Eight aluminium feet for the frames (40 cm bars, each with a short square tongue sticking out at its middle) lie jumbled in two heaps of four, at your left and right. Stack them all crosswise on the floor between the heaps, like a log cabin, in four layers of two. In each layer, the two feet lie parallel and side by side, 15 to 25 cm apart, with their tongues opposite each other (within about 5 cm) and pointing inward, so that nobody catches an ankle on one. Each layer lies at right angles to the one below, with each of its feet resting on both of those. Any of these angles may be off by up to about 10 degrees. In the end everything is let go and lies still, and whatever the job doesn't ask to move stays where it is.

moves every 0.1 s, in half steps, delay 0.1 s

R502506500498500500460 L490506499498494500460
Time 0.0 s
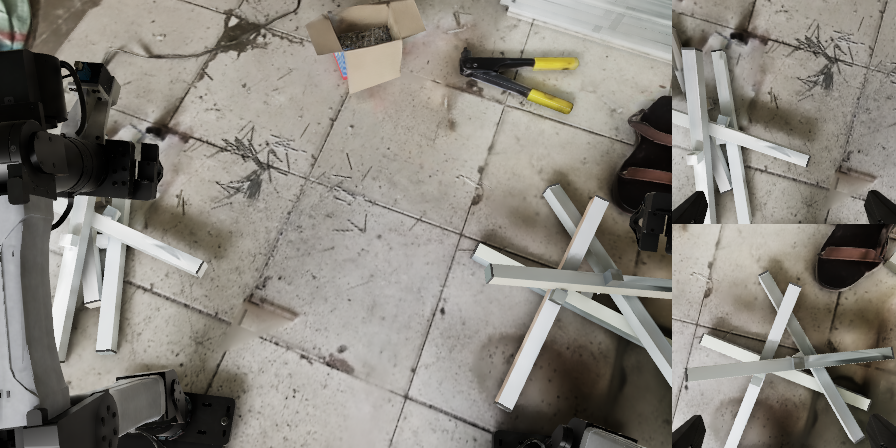C568 R606656309505590543599501486095 L433655330506590544599499490095

R504514502494498503460 L482512498496486498460
R510536503484496505472 L451534494488464495472
R514558505475494508492 L425556488479442492491
R518578502465492511500 L402576486475422486495
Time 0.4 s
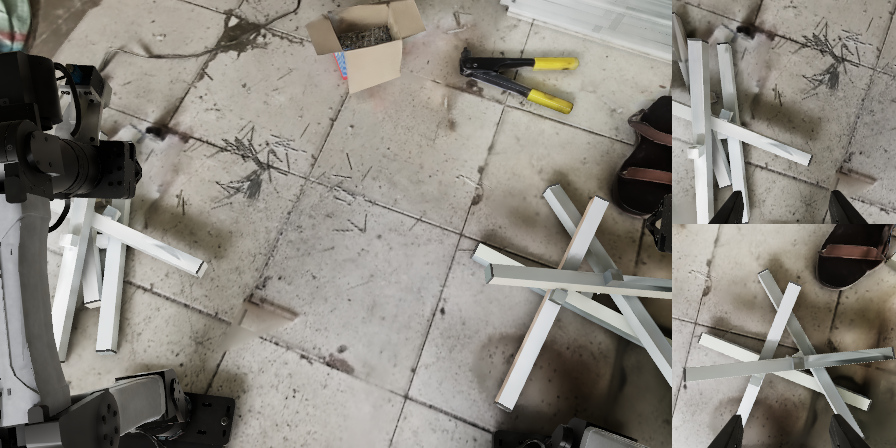C568 R607658310505591540599501487050 L429658330503591542600497499050

R518588498461490513500 L394586487472410480500
R513590493459490514500 L392590487474402476500
R513590491459488514500 L396590487478398474500
R509588487459488514500 L405590488481398472500
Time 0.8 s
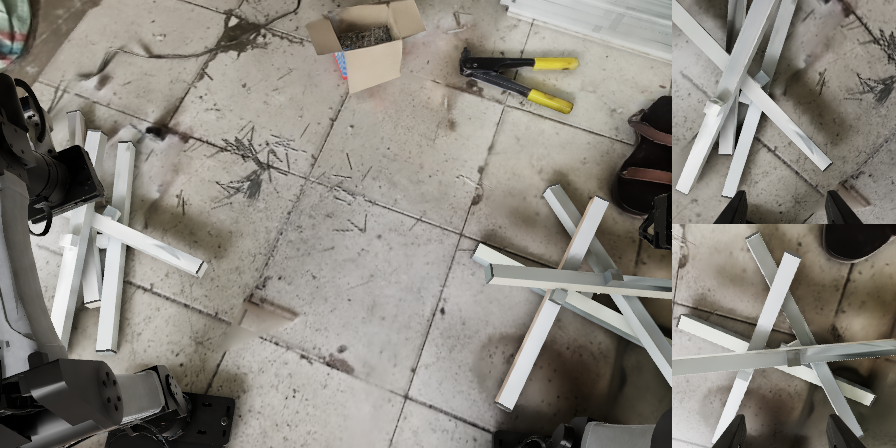C568 R610671313499597523599504489048 L412671327497596527590491544048

R511586487459488514500 L413590488485400469500
R509580483461490511500 L427584490491406469500
R508574481463492511500 L439582493495410468500
R504564478467492509500 L456570498499422470500
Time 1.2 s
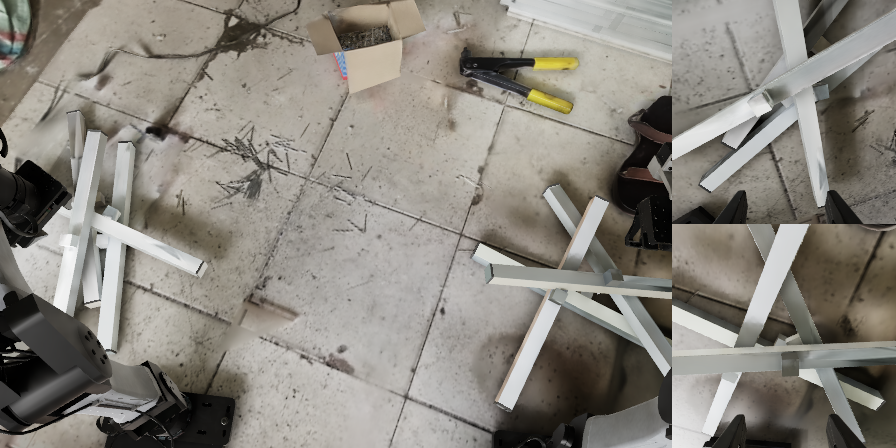C568 R613685314493600505599507492048 L397685325500599516555487582048

R504556478469492509500 L466562501504430472500
R502542478473494508500 L478548502504444478500
R500534478476496506500 L486540501504454482500
R498520478482496506500 L496526502503468486500
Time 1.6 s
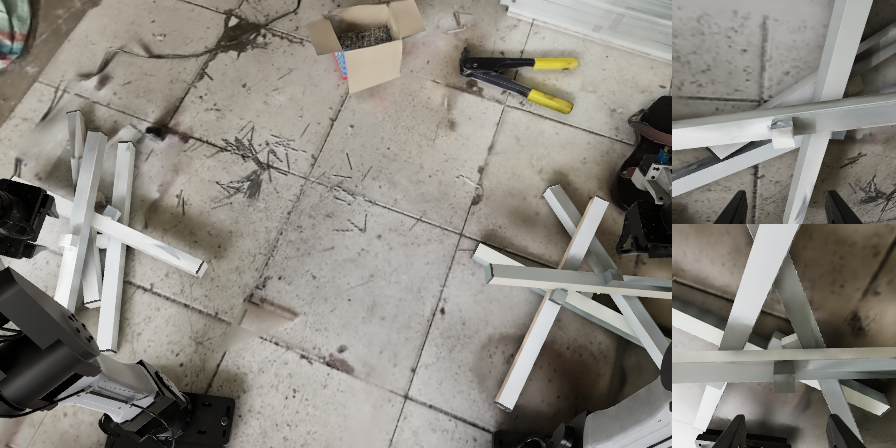C568 R614694314490599493599509494048 L391694324505598518523481595048

R496510478486496505500 L500520500501478488500
R496506478488496505500 L504514498499486490500
R494506478488498505500 L505512494497492492500
R494506478488498505500 L507512491495494492500
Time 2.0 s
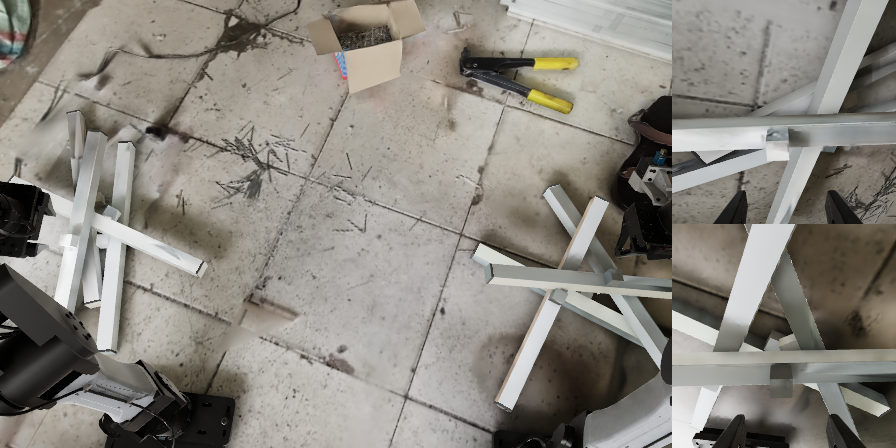C568 R614695314491599491599509494048 L390696325505598521514478597048

R494506478488498505500 L507512489495496492500
R494506478488498505500 L507510489495498492500
R494506480488498505500 L507508491497498494500
R494504482490500505500 L505504494
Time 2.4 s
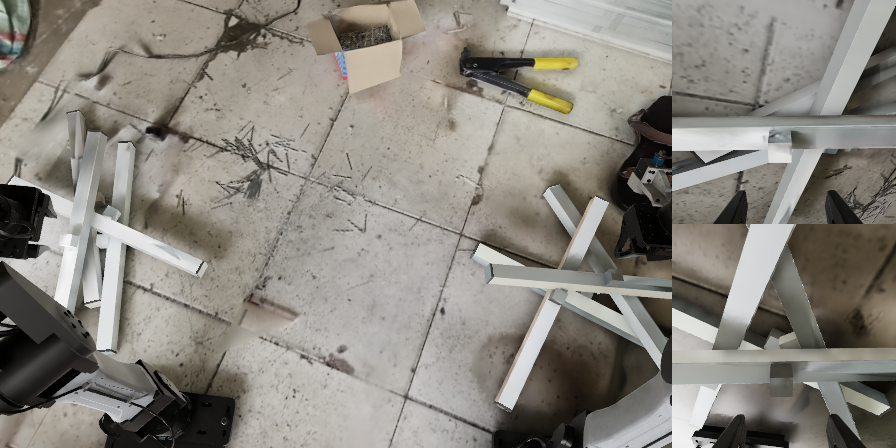C568 R614695313490599489599509495048 L390697325507598521511479597048

R497502488494500503500 L504500498
R499498492
hold
hold
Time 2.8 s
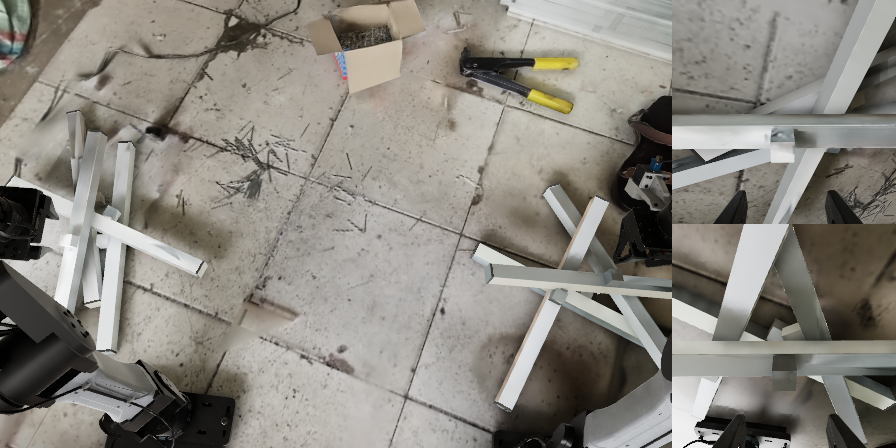C568 R614696311488598485599511495048 L390698325508598520511479597048

hold
hold
hold
hold
L498496502
hold
L498496502
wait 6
L498518504
L499536508498500504500
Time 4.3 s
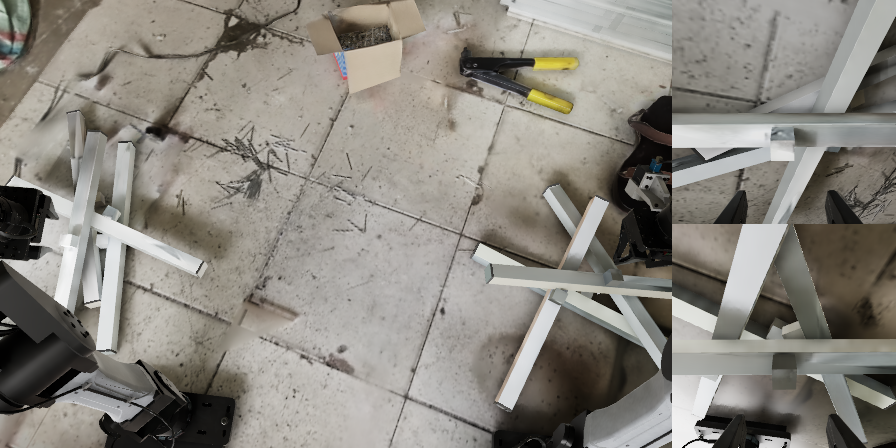C568 R614696311488598485599511495048 L390698325508598520511479597048

L501562512
L503584514
L503578514
L499562516
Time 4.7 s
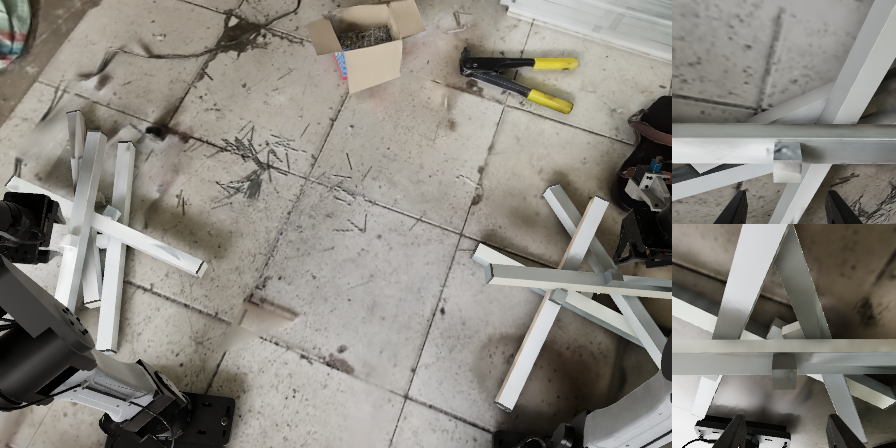C568 R614696311488598485599511495048 L391705325509598519509480597048

L497536514
L499524510
L502520504
L506520499
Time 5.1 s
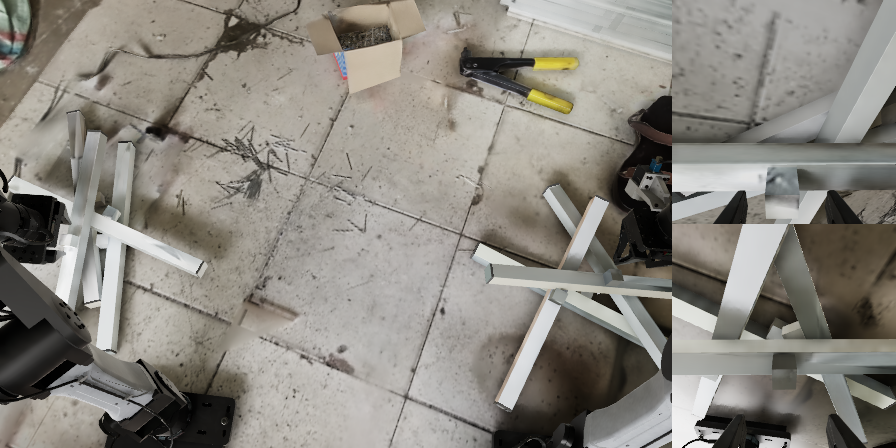C568 R614696311488598485599511495048 L390708327507597521509478597048

L508520497
L506516497
L502510498498500500460
L500504498500500500460
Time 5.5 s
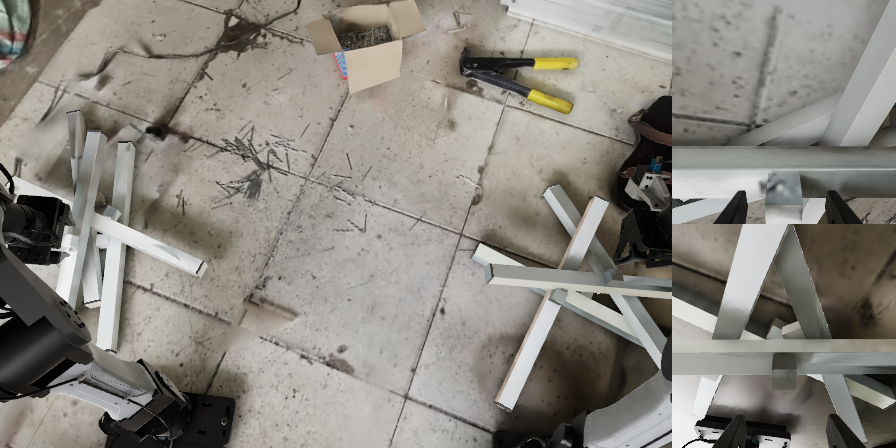C568 R614696311488598485599511495048 L391710327507598520510480597038

L500502498500500500473
L500500500500500500484
L500488500500500500484
L500476500500502500484
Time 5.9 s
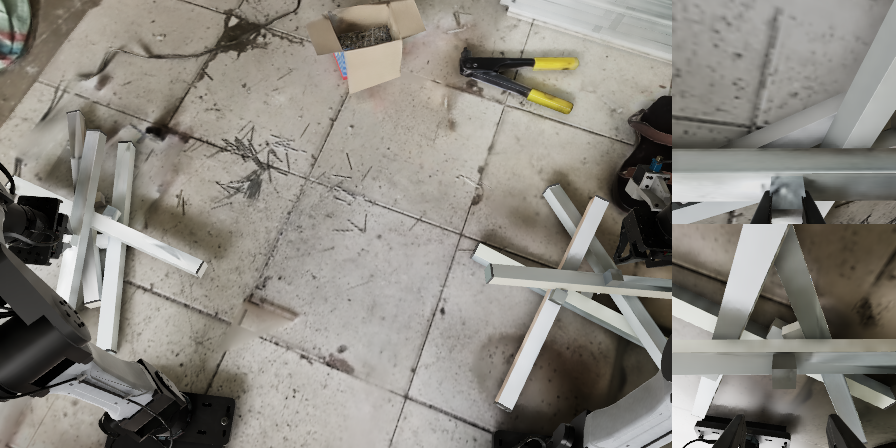C568 R614696311489598485599511495048 L391711327507598520510480597017

L504434498500508502490
L504390500501514506490
L536386495499540516490
L571400484500564526490
L606432467499582530490
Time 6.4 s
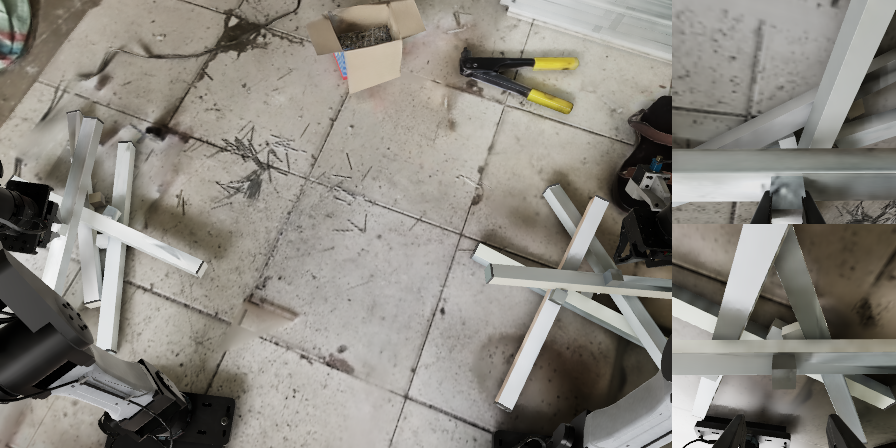C568 R614696311489598486599511495048 L392700328504598519520481596017

L611454460499590532490
L605472459503590532490
L597478465509590533490
L596480472517590533490
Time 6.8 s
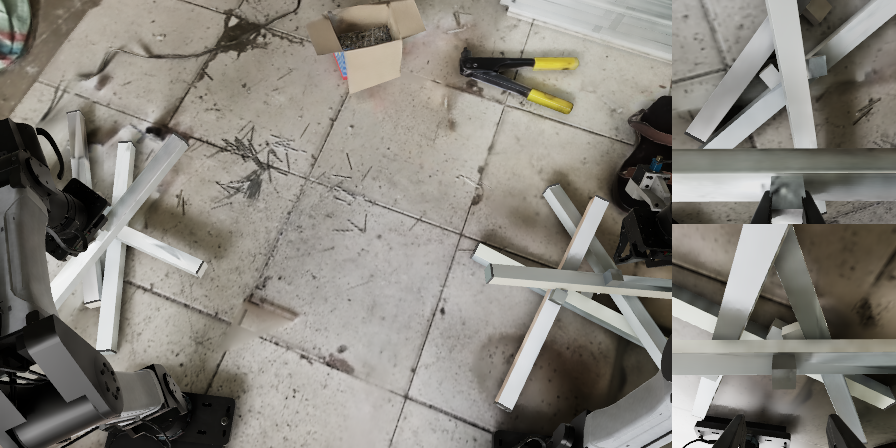C568 R614696311489598486599511495048 L412695323499598518563487577017

L595478482523590530490
L593478490530590525490
L594480494534590523490
L596480496538590517490
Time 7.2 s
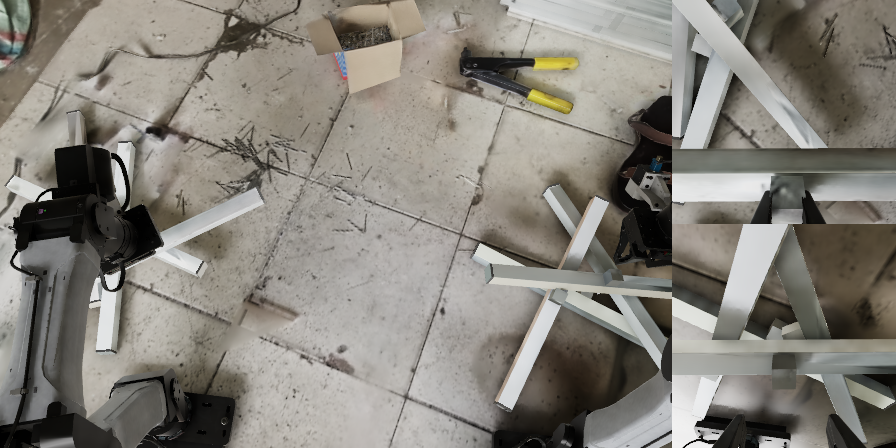C568 R614696311489598486599511495048 L430695317498596527592492538017

L600478497539590513490
L602476499541590506490
L608476501540590503490
L612474500542590496490
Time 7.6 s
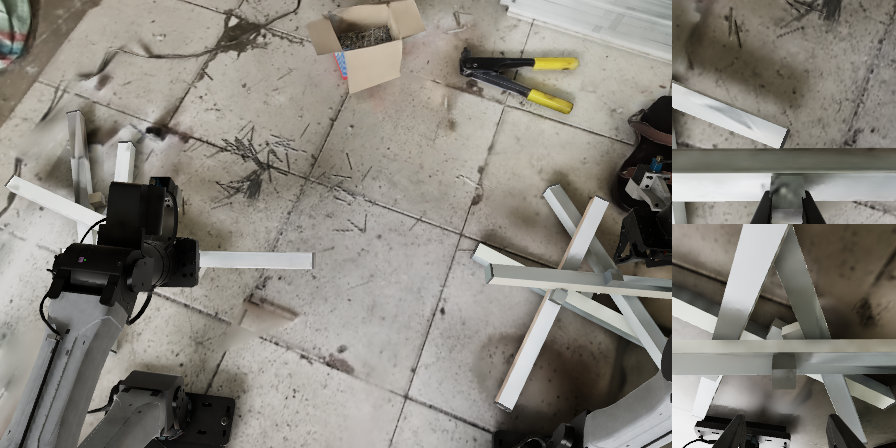C568 R614696311489598486599511495048 L446695313507592539599496490017

L618472500541592490490
L622470499541592482490
L628468499540594476490
L632466497538596473490
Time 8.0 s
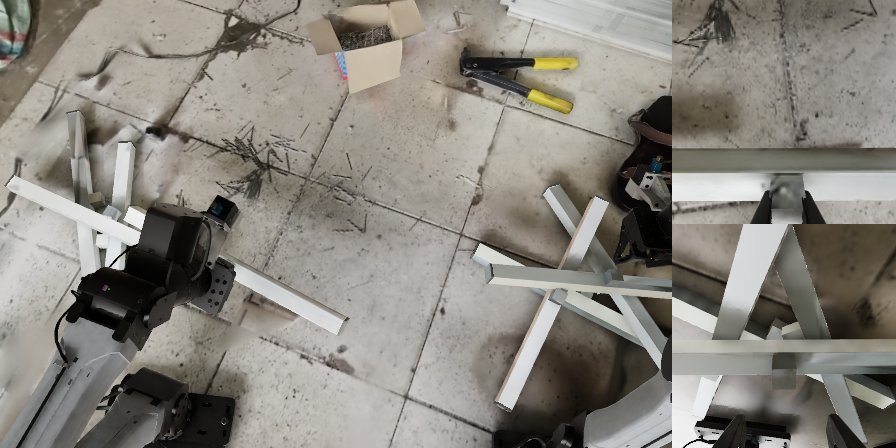C568 R614696311489598486599511495048 L462696309528587541585497447017

L636462494537598469490
L640460492535600463490
L641460488531602459490
L641458484528602455490
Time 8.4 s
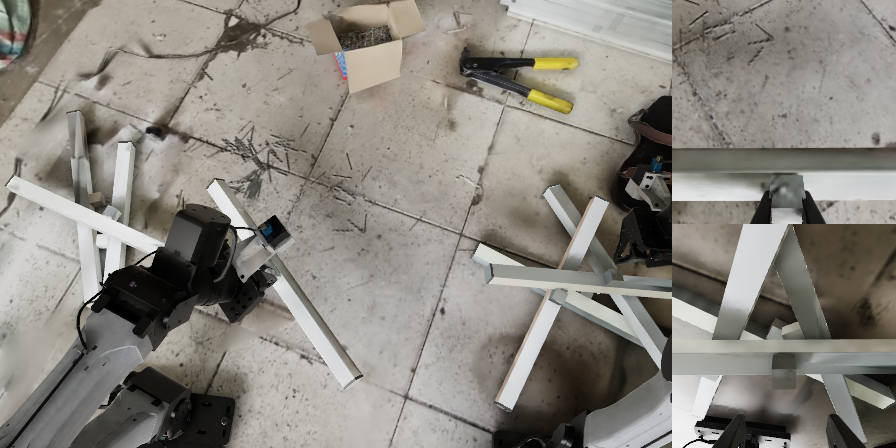C568 R614696311489598486599511495048 L479697306553580529552495415017

L641456482526604452490
L643452480524604448490
L643446482521604442490
L639450480517602440490
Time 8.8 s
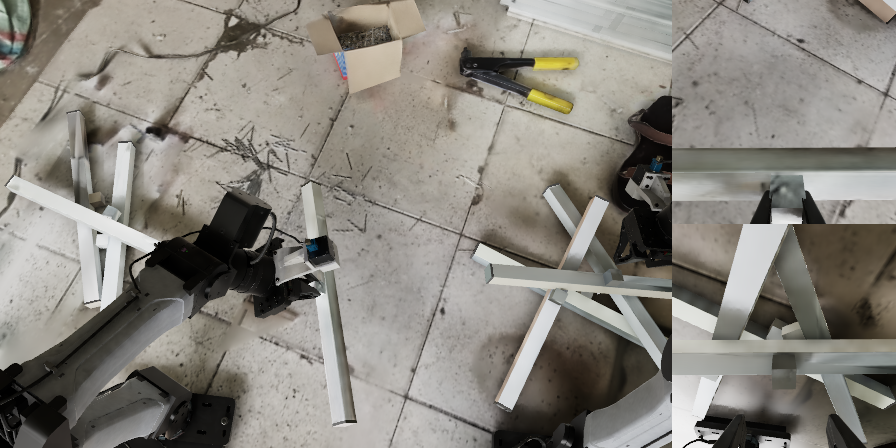C568 R614696311489598486599511495048 L497701302570572498507490401017

L630460477511598441490
L604490477507584445490
L578518475504570451490
L542534478503548460490
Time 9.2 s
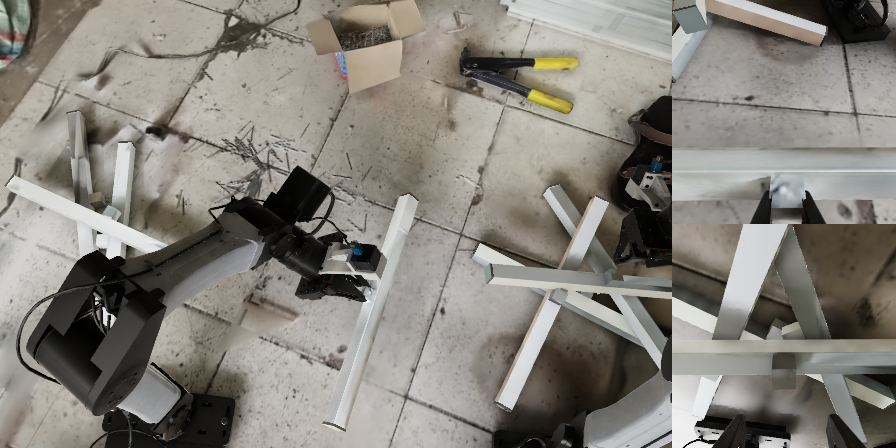C568 R614696311489598486599511495048 L514706301573559465463491407017

L527536486503534466490
L522520496505522469490
L520510498504516472490
L518496498502510474490
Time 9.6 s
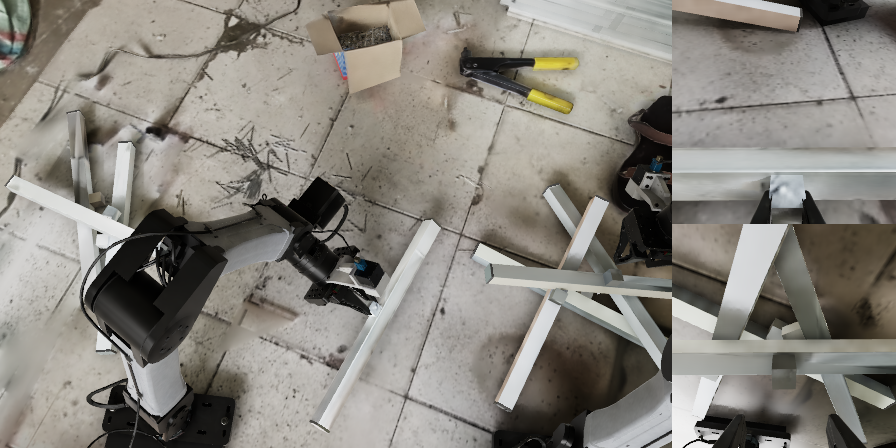C568 R614696311489598486599511495048 L517717298570555454449493414017

L516486499500508478490
L512478497498506480490
L512476497496506482490
L512474495494504482490
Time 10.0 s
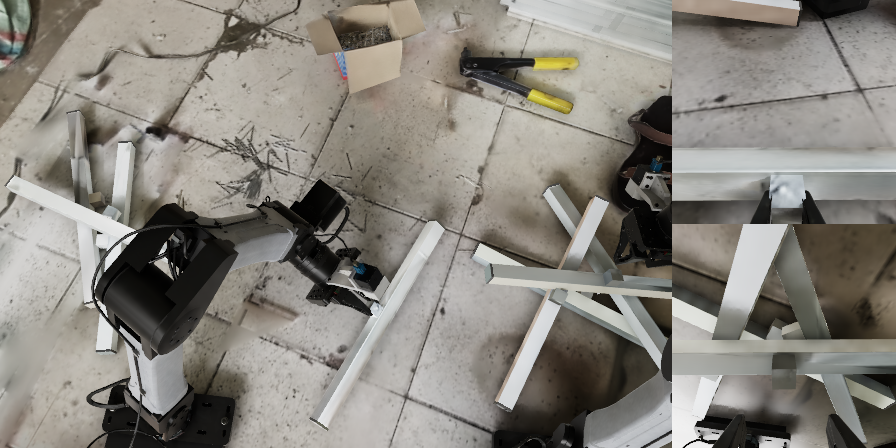C568 R614696311489598486599511495048 L517719299571554454447497415017

L512474495494504482490
L510474495495504484490
L509474493493504485490
L507478493493504487490
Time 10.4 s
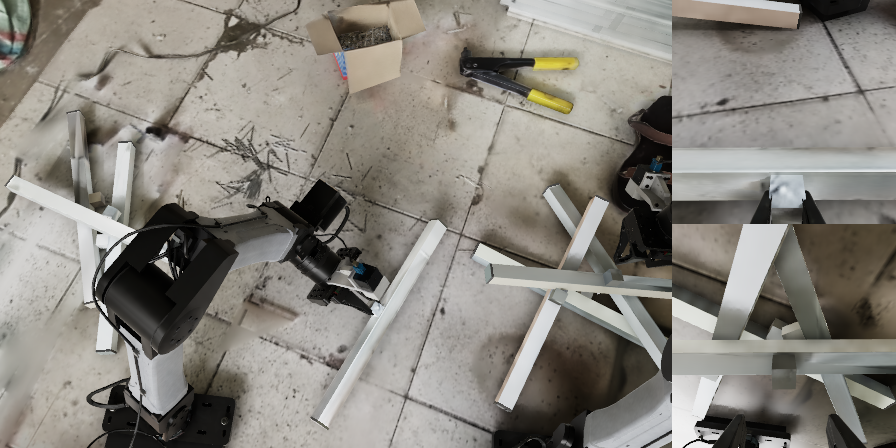C568 R614696311489598486599511495048 L518719299572552454446499416017

L506480495495502488490
L504486498497502492490
L504492500
L502496500
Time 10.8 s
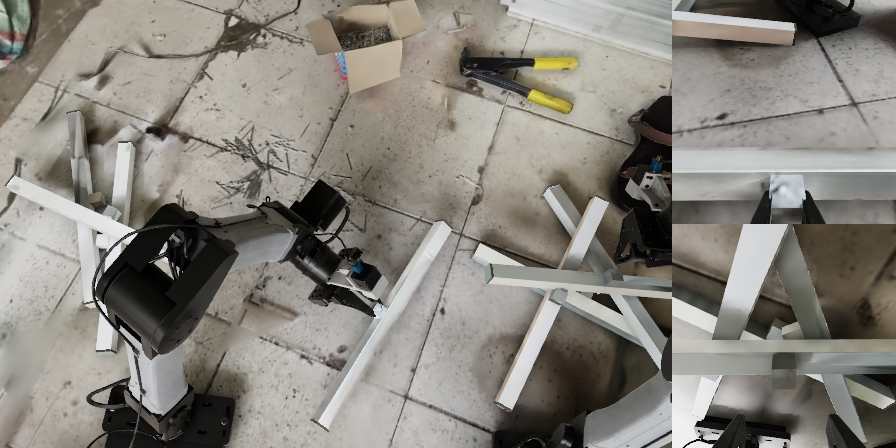C568 R614696311489598486599511495048 L519717298573547451445499416017

hold
hold
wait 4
R498520498 L500508504
R496538496 L501514508
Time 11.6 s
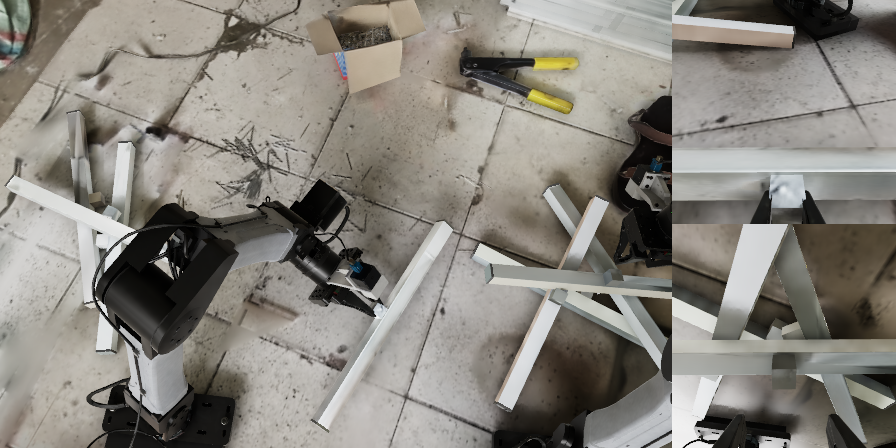C568 R614696311489598486599511495048 L519716298574547451445499417017

R491562493 L501526508
R489576491498500502500 L501534508
R492566497 L501530508
R494550503 L499522508
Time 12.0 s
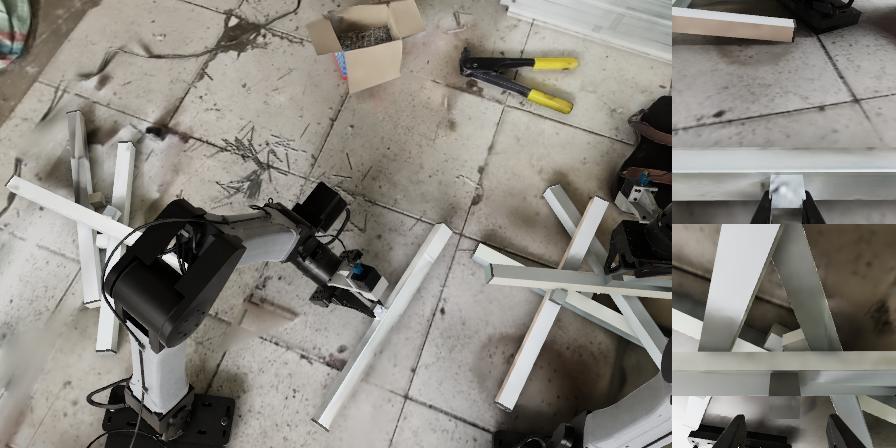C568 R613704309488598484599511495048 L519720298573547450444499417017

R497530506 L499514506
R496518504 L498510504
R494512501 L496508504
R492510497 L496508502
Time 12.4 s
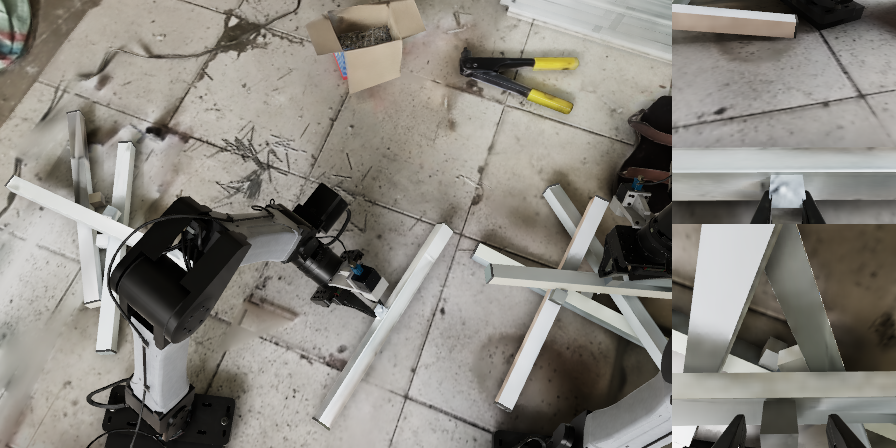C568 R613708310489598486599511495048 L519721298574547451444501417017

R492508495 L496508502
R491508493 L496508502
R494506495 L496508502
R494504497 L496506500
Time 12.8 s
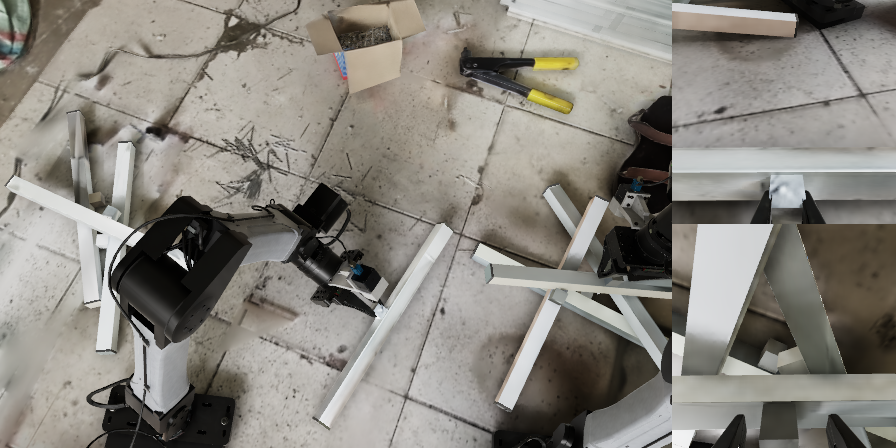C568 R613709309489598486599511495048 L519721299574547451444500417017

R496502500500500502460 L496504500500498502525
R496502500500500502460 L498504500500498502525
R496500500500500502474 L498504498498498502520
R498500500500500500485 L496504496
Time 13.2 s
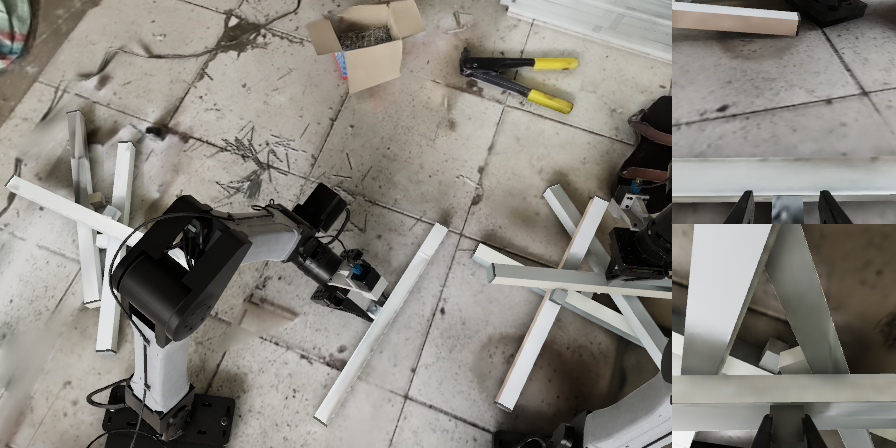C568 R613709309488598485599511494017 L519722299574547451445501417040

R498500500500500500484 L496504496
R498500500500500500484
R498488500 L500488500500498502514
R498478500 L500474500500498502514
